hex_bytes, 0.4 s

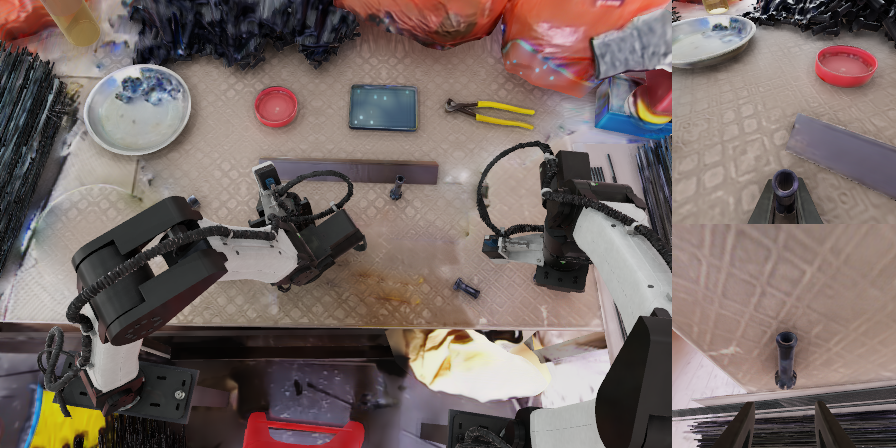R 366 796 206, 33 94 -10, 28 0 96, 41. L -107 830 353, -39 42 82, 91 3 42, 14. Camera 853, 1 94 34, 100 -1 0

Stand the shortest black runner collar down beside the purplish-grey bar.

8008008008008008008D37A07FF8317F280180CFFF
